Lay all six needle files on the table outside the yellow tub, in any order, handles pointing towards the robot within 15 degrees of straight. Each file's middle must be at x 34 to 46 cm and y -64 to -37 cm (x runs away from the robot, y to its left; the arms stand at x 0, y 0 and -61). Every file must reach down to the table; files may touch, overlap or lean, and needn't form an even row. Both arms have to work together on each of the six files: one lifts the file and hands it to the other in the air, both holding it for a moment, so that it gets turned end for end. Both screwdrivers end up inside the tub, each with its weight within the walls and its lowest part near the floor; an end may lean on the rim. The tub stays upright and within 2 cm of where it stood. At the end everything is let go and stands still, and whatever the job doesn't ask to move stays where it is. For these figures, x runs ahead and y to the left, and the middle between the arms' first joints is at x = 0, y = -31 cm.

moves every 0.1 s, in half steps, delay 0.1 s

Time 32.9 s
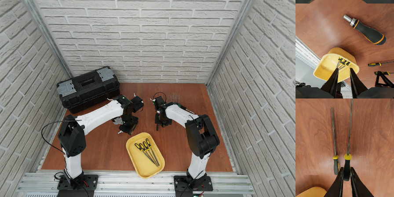C552 R526715360502597522600500492016 L479694334510599486543508590028

R501544487493494500490 L518528495569538544500
R504538490 L527534498565536536500
R505526492 L520544503546526524500
R506518490 L511554505528516515500
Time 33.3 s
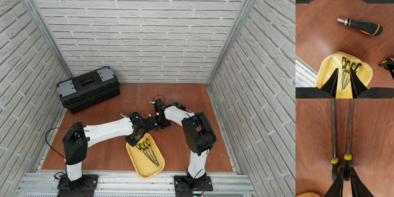C552 R525722359500598518600501498016 L483701325487597519565494576028

R506512490 L495556508513506513500
R507510488 L486550508506502513500
R508510486 L489532507505502510500
R508510486 L490520508504502509500
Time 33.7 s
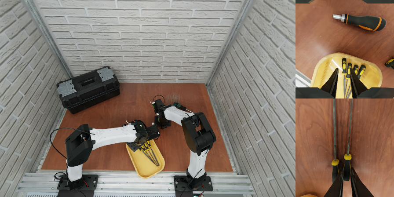C552 R525722360499598519600501498016 L484708324484596525568493573028

R508510486 L489514510505500508500
R507508488 L489514510504500509500
R505506492 L490512508504502509500
R505506492 L490512505504502509500
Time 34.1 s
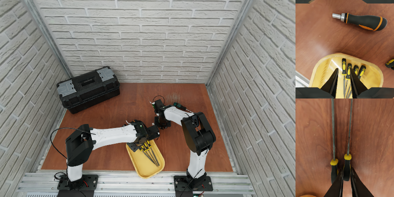C552 R525723359500598518600501498016 L484708325484595525568492573028

R505506492 L491510506505502508500
R504506490 L492506505503502507500
R504506490 L494504501
R504506490 L497502501
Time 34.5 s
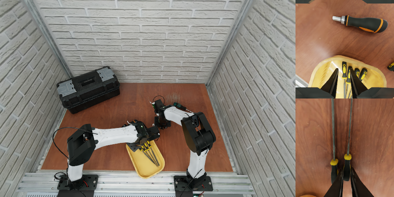C552 R525723359500598518600501498016 L483709325481594527569493572028

R505504492
R504504490
R504504490
R503504492497500501514 L503510502499498497500
R504504493497500501509 L507520507500496496500
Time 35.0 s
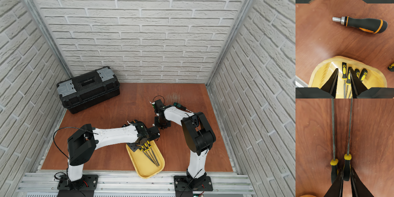C552 R525723359499598518600501498016 L483710326480594527569493572028

R503504492498500499506 L508528505
R500500500500500500500 L500500500500500500500
L500500500
L502494501
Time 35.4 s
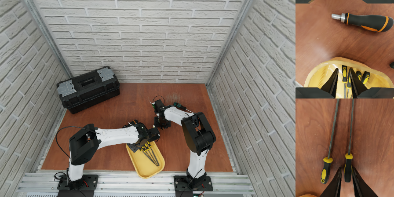C552 R525723359499598518600502498024 L483713326480594527569494572028

L502494501
L502494501
L502494501
L502494501
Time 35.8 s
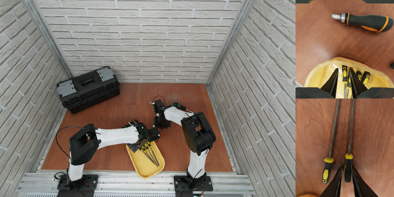C552 R525723359499598518600502498024 L483713326480594527569494572028

L502494501
L502494501
L502494501
L502494501
L502494501
L502494501
R499492497 L506502501500498496500
R499482497 L511508505501496494500
R499466497 L511516505501498494500
R500450500498500499500 L508522505501498494500
R499426502 L505528503
R493402515 L503530502
R487408528511500505500 L503532502
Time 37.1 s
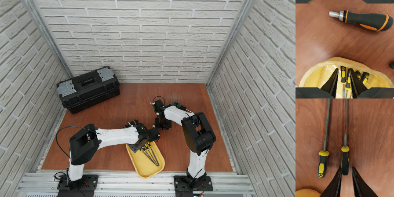C552 R526722355502599511600498498023 L484714326482594528569492572028

R489424526513500506500 L503534502
R491444522513500506500 L497536501498498503500
R492456521513500506500 L494536499
R489456526515500507500 L494530499
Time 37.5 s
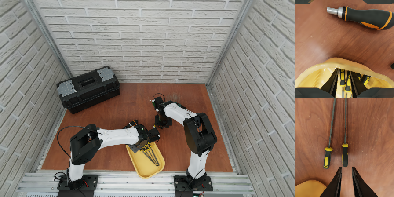C552 R526716355503599510600498498023 L484716326483594529569491572028

R487456528515500507500 L496524500
R487458528515500507500 L497520501
R491468522511500505500 L497518501
R495486511506500501500 L497518501
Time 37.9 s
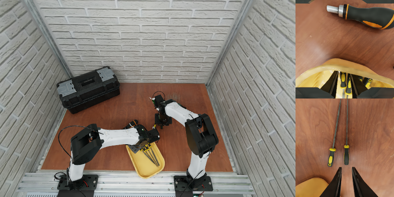C552 R525712357500599514600500498023 L484717326482594528569491572028

L497518501
R500504500 L496516500
R502504501 L497512498
R502504501 L500504500
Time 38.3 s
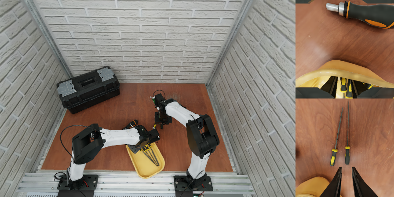C552 R525710358500599516600501498023 L484719326481594528568492573028

R502504501
R502504501
R502504501
R502504501
R502504501
R502504501
R502504501
R502504501
R502504501
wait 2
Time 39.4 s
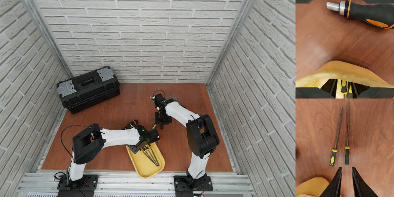C552 R525710358500599516600500498023 L484720326481594528568493573028

hold
hold
hold
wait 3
R498500499500500500517 L501498498500500500472
